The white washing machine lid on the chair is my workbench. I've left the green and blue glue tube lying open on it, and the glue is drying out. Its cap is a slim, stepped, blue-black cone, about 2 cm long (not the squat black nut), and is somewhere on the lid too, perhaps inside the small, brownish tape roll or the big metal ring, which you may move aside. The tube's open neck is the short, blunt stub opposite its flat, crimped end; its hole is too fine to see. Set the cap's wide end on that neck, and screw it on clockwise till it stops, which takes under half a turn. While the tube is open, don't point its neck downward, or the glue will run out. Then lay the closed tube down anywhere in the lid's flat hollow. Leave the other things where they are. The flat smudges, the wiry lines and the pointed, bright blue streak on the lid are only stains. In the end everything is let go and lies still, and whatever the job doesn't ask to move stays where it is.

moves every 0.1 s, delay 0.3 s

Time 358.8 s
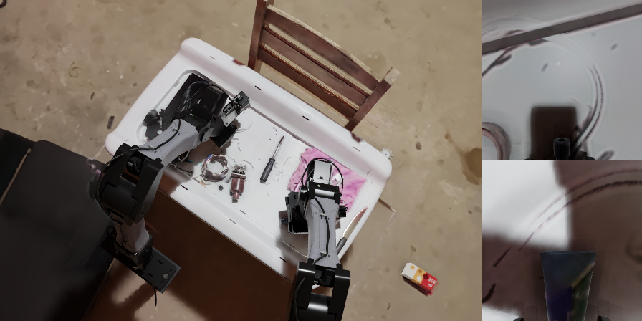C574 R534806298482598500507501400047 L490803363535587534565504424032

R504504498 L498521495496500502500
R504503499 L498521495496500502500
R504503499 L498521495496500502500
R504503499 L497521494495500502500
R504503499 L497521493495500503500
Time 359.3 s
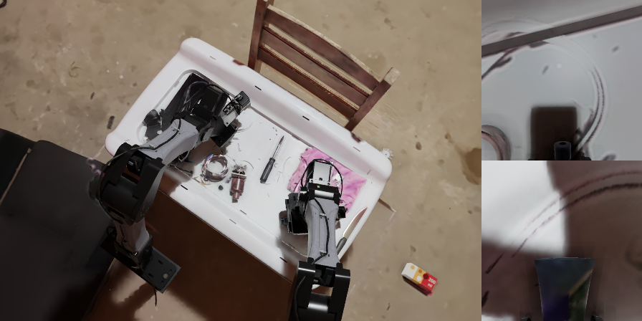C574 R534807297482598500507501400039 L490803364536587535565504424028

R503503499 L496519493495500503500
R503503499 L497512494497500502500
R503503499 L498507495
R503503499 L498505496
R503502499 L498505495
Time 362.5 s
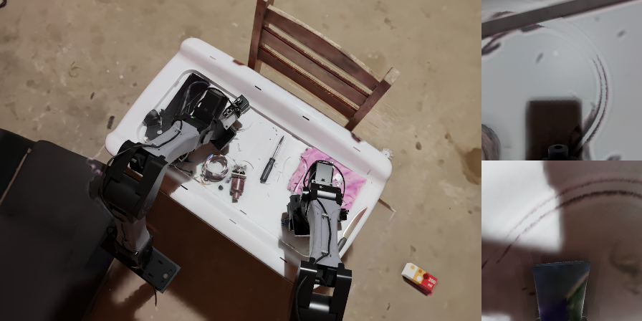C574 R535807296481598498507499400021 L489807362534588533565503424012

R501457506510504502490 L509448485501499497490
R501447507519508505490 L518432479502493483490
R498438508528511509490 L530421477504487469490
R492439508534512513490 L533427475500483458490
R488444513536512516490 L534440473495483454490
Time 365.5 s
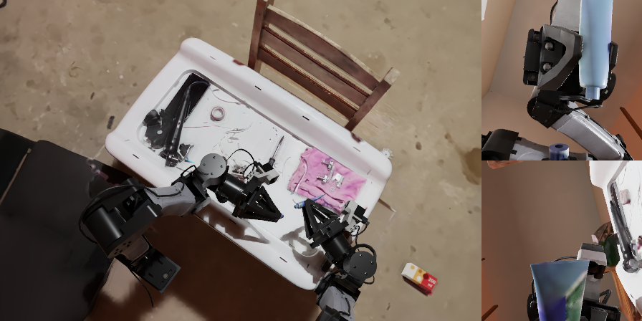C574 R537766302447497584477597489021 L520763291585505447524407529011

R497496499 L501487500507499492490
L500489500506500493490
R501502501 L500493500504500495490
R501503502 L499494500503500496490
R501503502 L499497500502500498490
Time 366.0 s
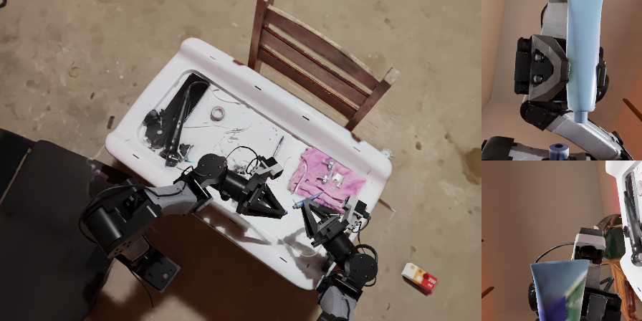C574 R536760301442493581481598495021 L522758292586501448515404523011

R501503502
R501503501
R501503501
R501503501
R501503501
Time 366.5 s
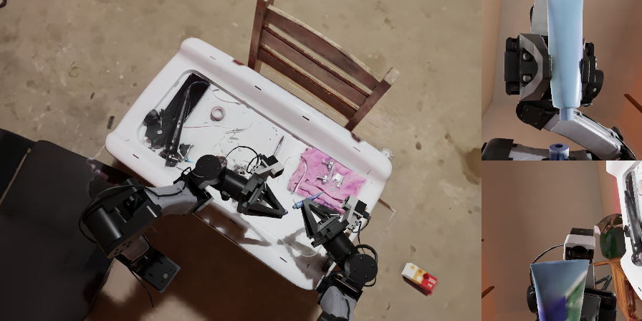C574 R536760301442493581481598495021 L522757291586499448511403520011

R501503501
R501503501 L502500501
R501502501 L503500502
L505499502499501500490
L505501503
L505503502
L505503501498502502490
L504502501498502502490
L503503500498502502490
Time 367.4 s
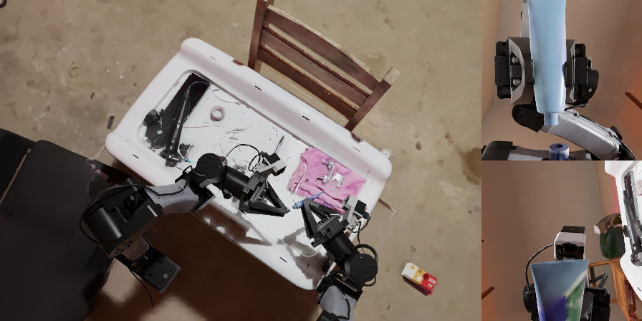C574 R536760301442493581481598495021 L523755292585498448509402518011

L502506499497502503490
L501508499497502503490
L501507498497502503490
L501506498497502503490
L500504498498502502490
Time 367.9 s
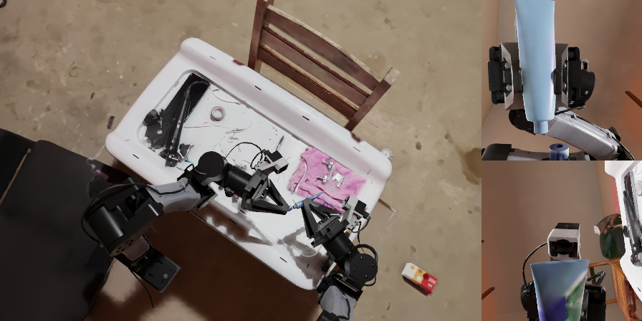C574 R536760301442493581481598495021 L524754293585498448508402517011

L500503498
L500502498
hold
hold
hold
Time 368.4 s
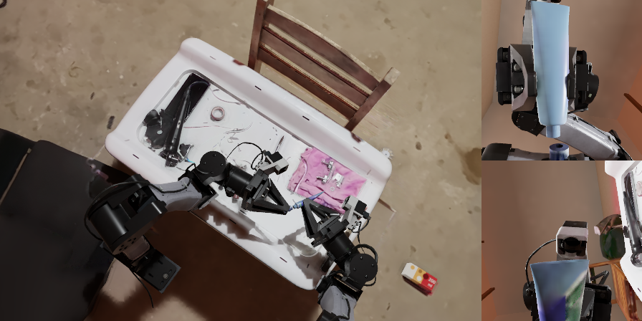C574 R536760301442493581481598495021 L524756293585499448510403520011

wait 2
L500500501500501500508
L499502502
L500502502
L501502503
L501500503
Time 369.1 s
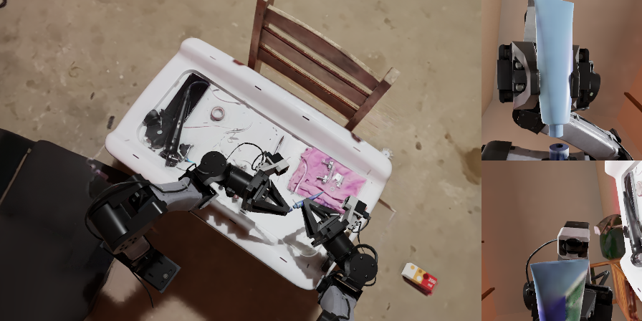C574 R536760301442493581481598495021 L524756293585499447511403520011

L502500504
L502500504
L502500504
L501501504
L501501505
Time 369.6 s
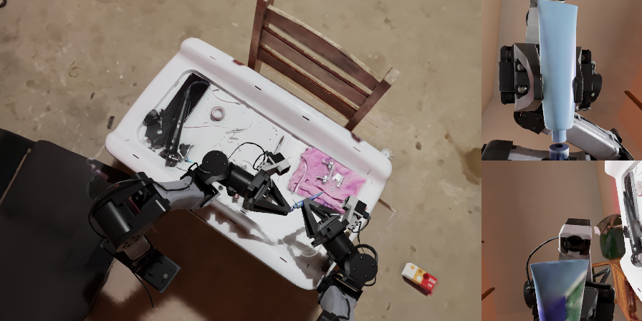C574 R536760301442493581481598495021 L525757293584499446511403520012

L502501505
L502501505
L502500505
L502501506
L503501507
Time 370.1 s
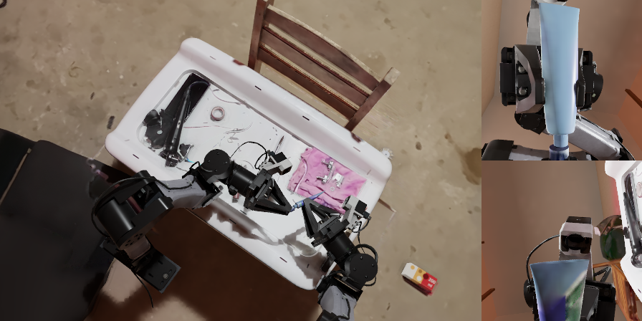C574 R536760302443493582481598495020 L526757293583499445512403519012

R498500499 L504502507
R498500499 L506502507
R498500499 L507501507499497500500
R498500498 L509501507499497500500
R497501498 L510502508499496500500
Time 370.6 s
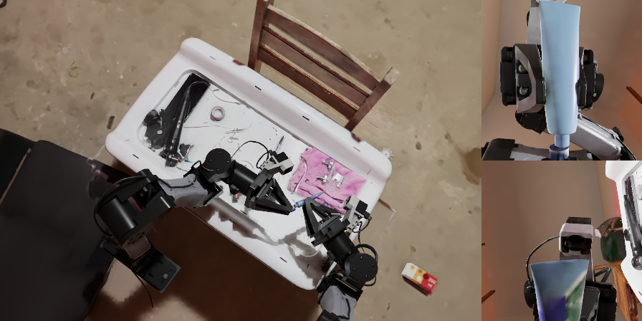C574 R537760302444493582480598495020 L526757294582499443512402519012

R497501497 L509502508498495501500
R496501497 L507502510498494501500
R495501497499497499490 L507502511498493501500
R495501497499497499490 L507502511498493501500
R496500497 L507502511498493501500
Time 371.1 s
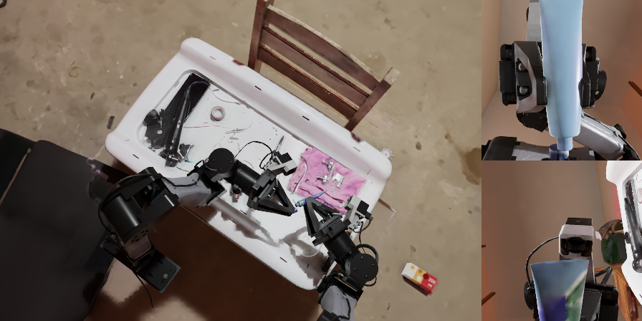C574 R537760302445493583480598496020 L527757293581499441511402517012

R496498498 L507502511498493501500
R497497498502498498490 L507502510498494501500
R497496498502498498490 L507501510498494501500
R496496498502498499490 L506501510498494501500
R495496498502498499490 L505501509498494501500
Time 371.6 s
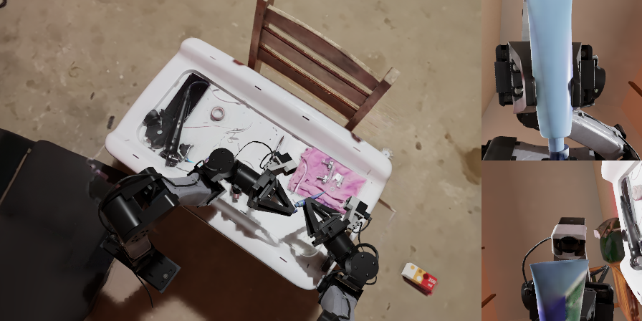C574 R537761302444494583479598493020 L527757293581499441511402517012

R495497498 L504501508498495501500
R495497498 L504501508498495501500
R495497498 L504501508498495501500
R495497498 L504501507498495501500
R495497497 L504501507498495501500
R495497498 L504501508498495501500
R495497498 L504501508498495501500
R495497498 L504501508498495501500
R494497498501498499490 L504501507498495501500
R495497497 L504501507498495501500
R495497497 L502501507498495501500
R494496498502498499490 L500500506498496501500
R494496497502498499490 L498500505498496501500
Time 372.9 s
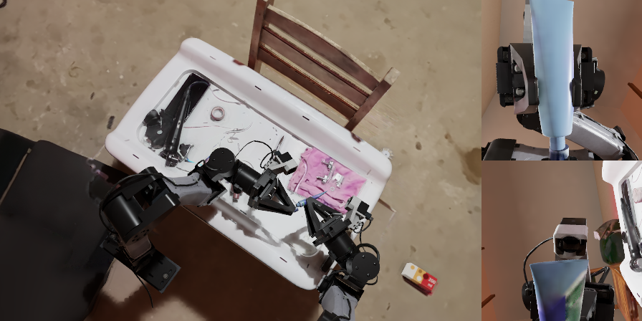C574 R538761302445494583480598493020 L528757293581499442511402518012

R495496497502498499490 L496500504498496501500
R495496497502498499490 L495500503498497501500
R495496498 L494500502498497501500
R495496498 L493500502499497501500
R495496497 L492500503499497500500
R495497498 L492499503499497500500
R495498498 L492499503499497500500
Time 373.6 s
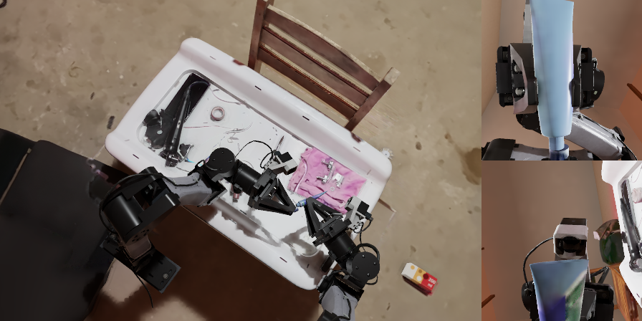C574 R538761302445494583480598493020 L528757293581499442512402518012

R495499498 L493499503499497501500
R495500498 L493500503499497501500
R496501498 L493500504499497501500
R496501498 L493501504499497501500
R497502499 L495501503499497501500
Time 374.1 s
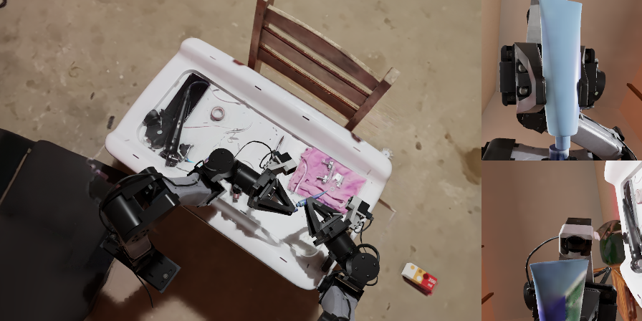C574 R538760302445493583481598495020 L527757293581498442511402518012

R499501500 L497501500
R506503502498503502490 L498501498
R507502502498503502490 L499501499
R507502502498503501490
R507502502499503501490
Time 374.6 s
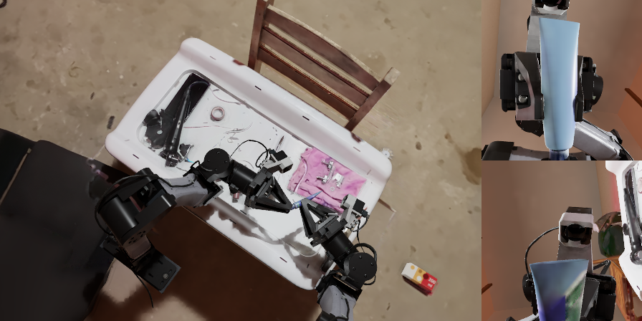C574 R535760301441493580482598495020 L526757294583498445511402519012

R507502502499503501490
R507502502499503501490
R506502502499503501490
R505502502499503501490
R504502502
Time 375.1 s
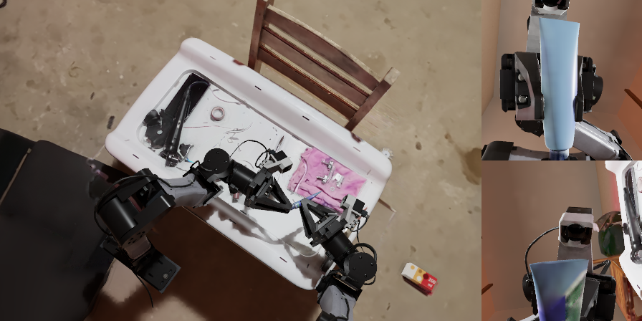C574 R535760301441493580482598495020 L526757294583498445511403520012

R504502502
R504502502
R504501502
R504501502
R504501502
R503501502
R503501502
R503501501
R503501501
R502501501
R502501501
R502501501
R502501501
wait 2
L501500500
L503500501500502500500
L504501502
L506501503
L507501503
L507501503
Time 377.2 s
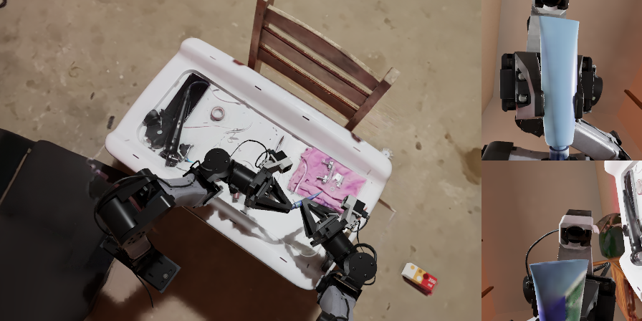C574 R535760301442493581481598494020 L526757295584499445512403520012

L507501503
L507501503
R498500499 L506501502
R498500499 L505501502
R498500499 L505501502
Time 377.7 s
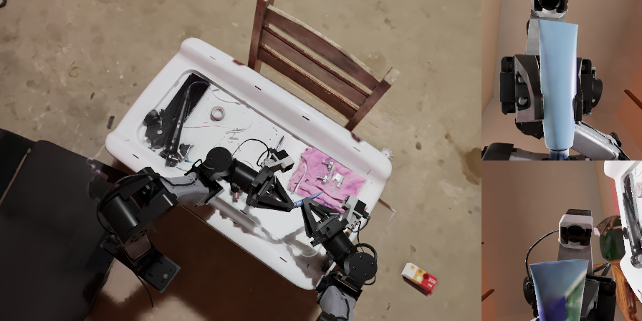C574 R536760302443493582481598494020 L527757295583499445512403520012

R497500499 L505501502
R498499499 L505501502
R497499499 L504500501
R496498499 L503500501
R496498499 L502500501
R496498499 L502500501
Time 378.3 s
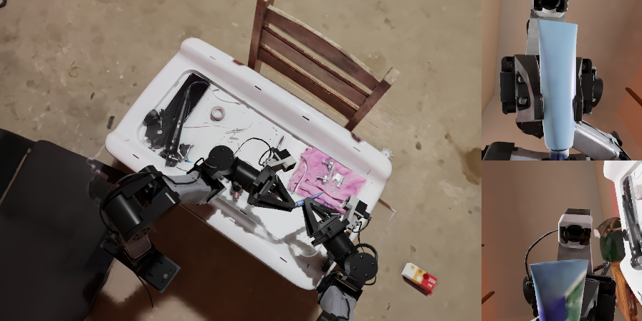C574 R537761302444494583480598494020 L528758296582499443512403519012

R496498499 L502500501
R497498499 L502500501
R497498498 L502500501
R497498499 L501500502
R497498499 L501500502
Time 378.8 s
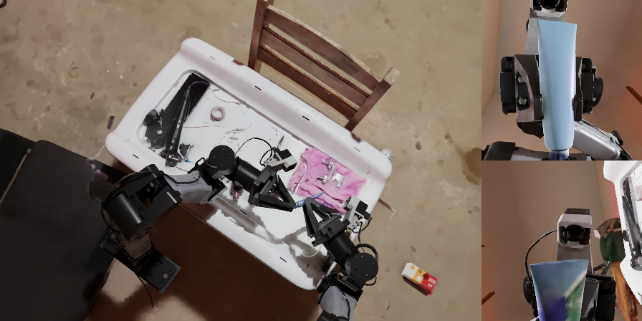C574 R537761302444494583480598494020 L528758296582499443512403519012

R497498499
R497499499
R497499499
R498498499
R498499499
R498499499
R498499499499498499490 L501500501502499500500
R498499499497498498490 L501500501503500501500
R498499499495497497490 L501500501506500503500
R497497498494497495490 L501498501508501503500
R496496497494496493490 L499497499511502504500
R495499497492495493490 L498500498512502506500
R494503496489494494490 L497504498512502508500
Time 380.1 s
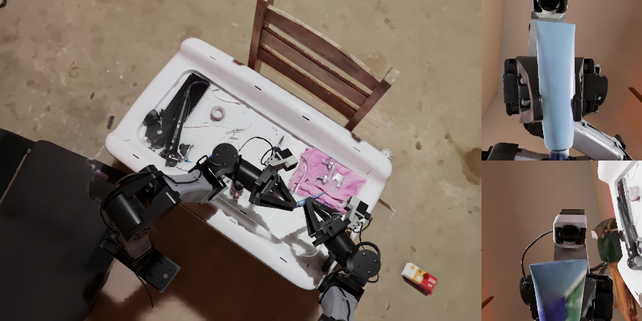C574 R538761302445497583481598490020 L529758296582501443513402517012

R493506495486494494490 L496506497513503509500
R491508494484494494490 L495507496514503509500
R490509492483494494490 L493508495516503510500
R489510491482494494490 L492508494517503510500
R488510490481494494490 L491508493518504510500
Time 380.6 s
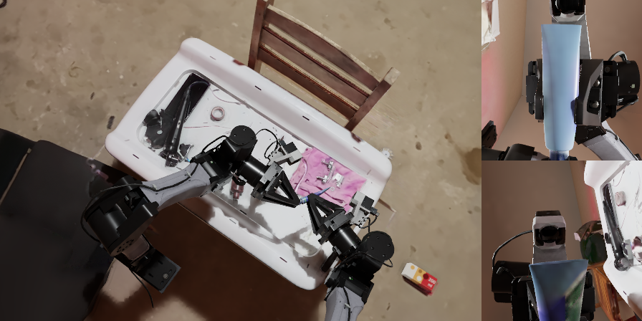C574 R539758303443509582491598482020 L530756298580514442519402503012

R488510489480494494490 L490507493519504510500
R488511489479494493490 L490508493519505510500
R488513489478494494490 L491510493519505511500
R488515489477494494490 L491512494518505512500
R489517488477495495490 L492513494517505512500
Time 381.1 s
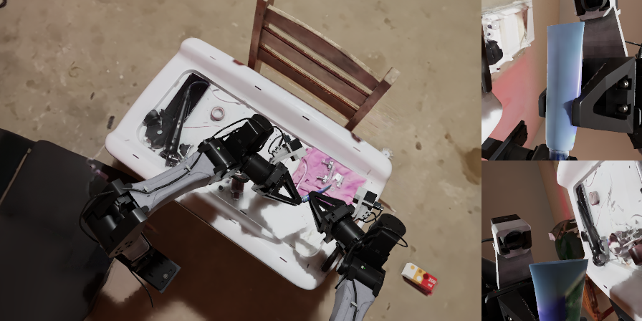C574 R540757304443528577502595468020 L530755298577533445528406482012

R490517488477495495490 L493513493515505511500
R490516487477495495490 L494512493514506510500
R491514487478495495490 L495510493513506509500
R492512487479496495490 L495509493512506509500
R492512486479497495490 L496508492511506508500
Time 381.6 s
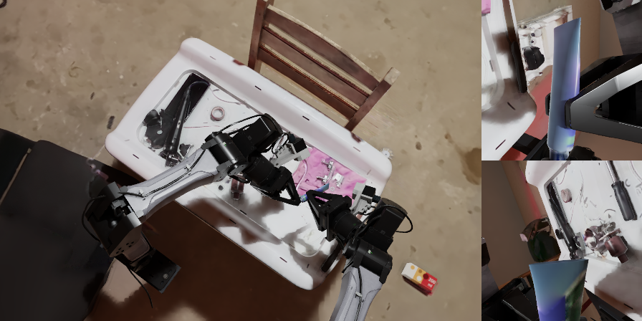C574 R539758304443546568513587452020 L529756298570555454539417460012

R493512486481497496490 L496508492509506507500
R494511486482497497490 L496508491507506506500
R494511486484498498490 L496507490505506504500
R494510486486498499490 L495506490503505503500
R495509486488499500490 L493504488501505501500
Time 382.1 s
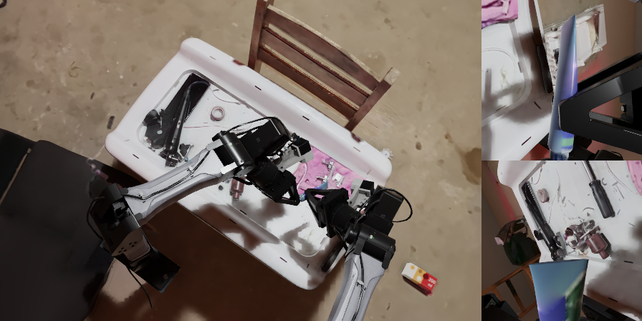C574 R538758304446559560521579442020 L529756299562569463546429446012

R496508487489499500490 L491502488499504500500
R496506489490499500490 L489500487498504500500
R496506489491499500490 L487500486498504500500
R497506489491499501490 L487500486498504500500
R498507489492500501490 L489501486498504500500
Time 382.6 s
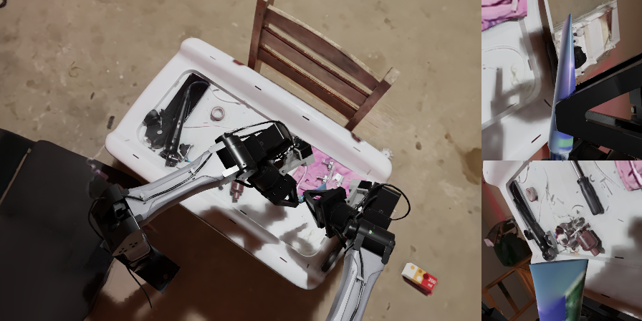C574 R538759303446563556523575438020 L528757298559573465547434442012

R499507490493500501490 L490501487498504499500
R500507491494500501490 L490501488497503499500
R500506493495500501490 L491500489498503499500
R501504496497501500490 L492499490498503498500
R502502498 L494498492498503498500
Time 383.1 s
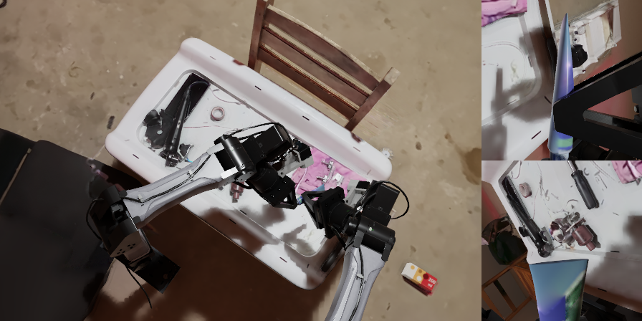C574 R537759302445565552524572435020 L527757297558573465547434441012

R504501500 L496497495498502498500
R505501501 L498497496498502498500
R505501502 L499497497
R505501502 L499497497
R505500502 L499497498
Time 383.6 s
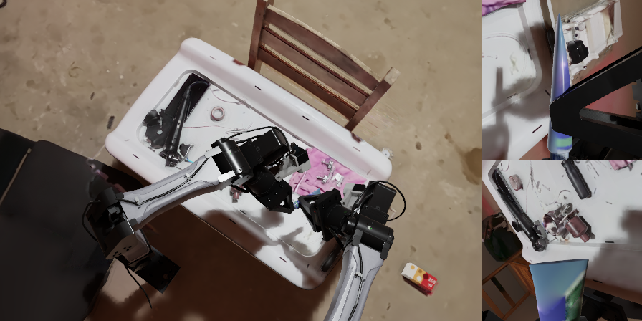C574 R535760300443567549524570432020 L525758295558574464547435440012

R504501501 L499497498
R504501501 L499497498
R504501501 L499497498
R504501501 L499497498
R504501501 L500497498
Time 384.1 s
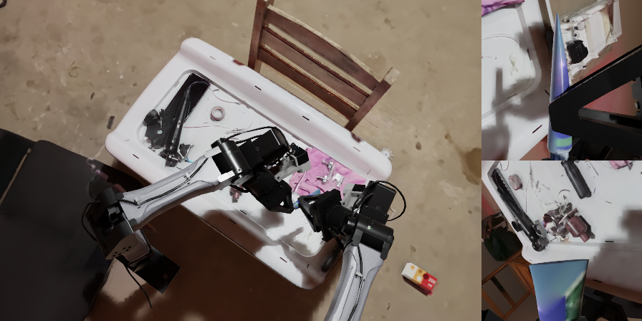C574 R535760300443567548524569432020 L525758295558573464546434440012

R504501501 L500497498
R504501501 L500497498
R504501501 L500497498
R503501501 L500498498
R503501501 L500498498
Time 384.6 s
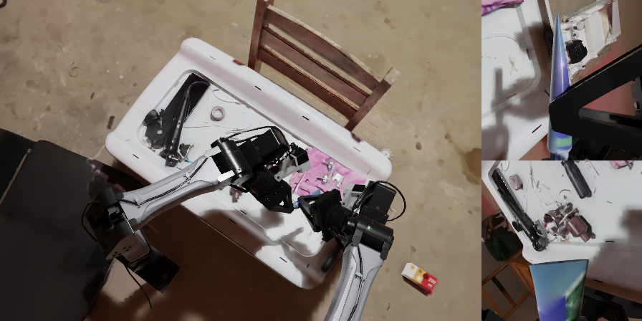C574 R535760300443566549523570432020 L525758295558573463545434440012

R503501501 L500498498
R503501501 L500498499
R503501501 L500498499
R502501501 L500498499
R502501501 L500498499
R502501501 L500498499
R502501501
R502501501
R502501501
R502501501 L500499499500500500518
R502501501 L500499499500500500518
R498500500 L501499500500500500511
R485498497499496505490 L503503503
R482497496498495506490 L504505504
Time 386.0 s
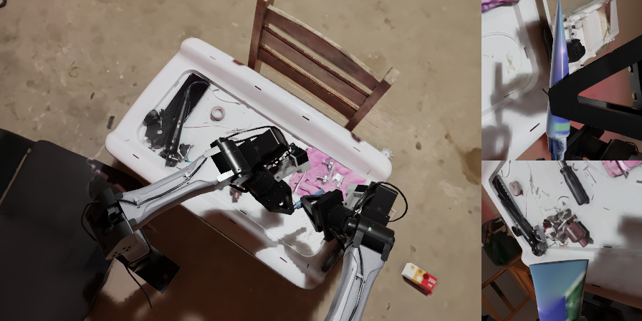C574 R538761301448568551524569432020 L525757294558572462545433441023

R484497496498496506490 L504505504
R488499498496497506490 L500500506502499501505
R495502500494499504490 L496495508502499501505
R501509501486503501490 L484482511502499501514
R505516503479507499490 L474469513502500500511
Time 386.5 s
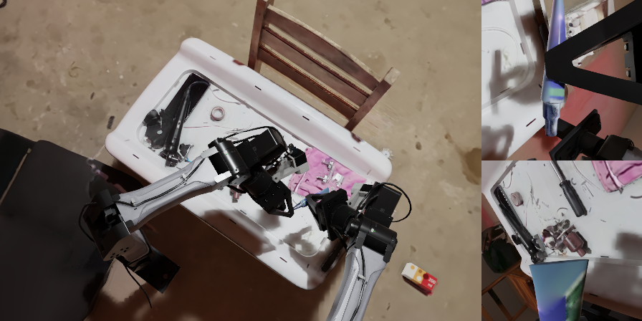C574 R539761301449569552525569433020 L524756294558572461545432441030

R505526500470511495490 L468462509502501500517
R505535495464514492490 L465461502501503499511
R504543490461517488490 L472471495501504499510
R505547487460518484490 L480482492500505500505
R506555484462519481490 L488491492500504500500
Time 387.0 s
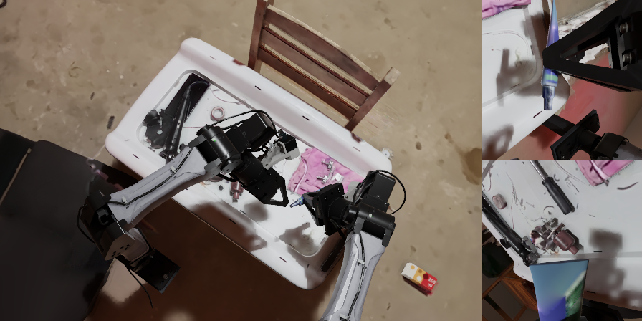C574 R538765302450577541522557421020 L518749300559573465548433443052

R507561484464519478490 L494494494500504500500
R508565484472516480490 L496495496501503499500
R509568484478513483490 L498494497501502498500
R511562488486510488490 L499495498501502498500
R512553496493507491490 L499495498501502498500
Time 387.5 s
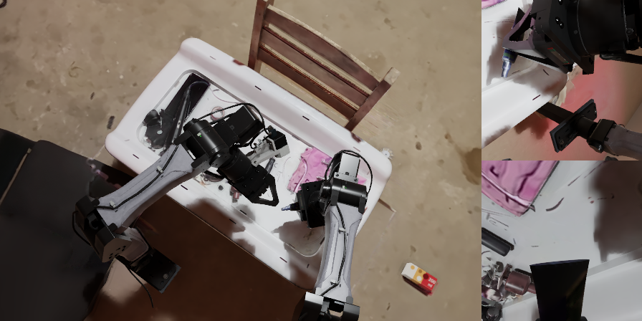C574 R535782300469594512515517403020 L513744299558573463547433442059

R511539501497505493490 L499495498
R509529502498503494490 L499496499
R508522501498503495490 L499497499
R507519499497502496490 L499498500
R506517496496502496490 L500498500
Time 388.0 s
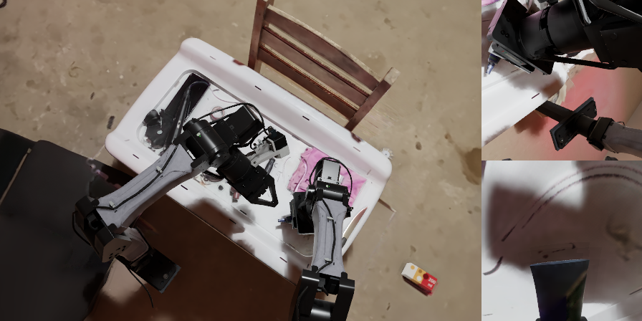C574 R535800297477597501508503400020 L512743298558573463546433441059

R506517495495502496490
R506515494495502496490
R506514493495502496490
R505513493494502497490
R505512493494502497490
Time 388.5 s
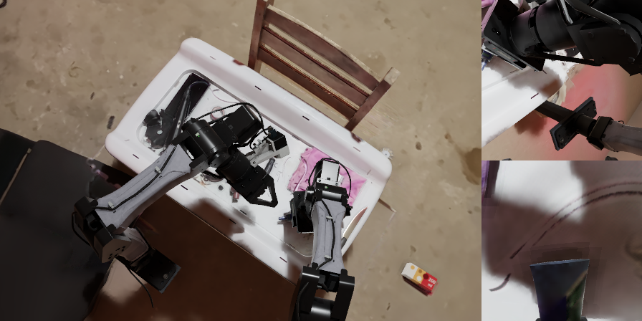C574 R536803298478598504508506400020 L512742298558572463545433441059

R505511493494502497490
R505510493494502497490
R505508494495502497490
R503504495497501498490
R502501496
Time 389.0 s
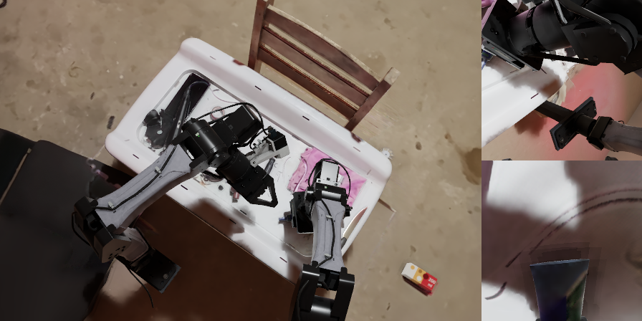C574 R536805298479598503507504400020 L512742298558572463545433441059

R501500497
R500500497
R499500498
R499500498
R499500498
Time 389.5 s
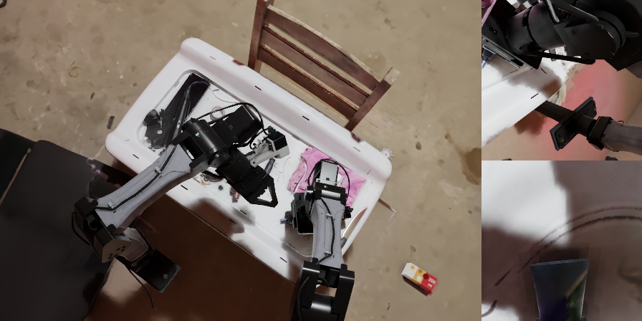C574 R537806297482598501506502400020 L512742298558572463545433441059

R499500498
R499500498
R499500498
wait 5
R500499500500500500519
R500499500500500500519
R500499500500500500514
hold
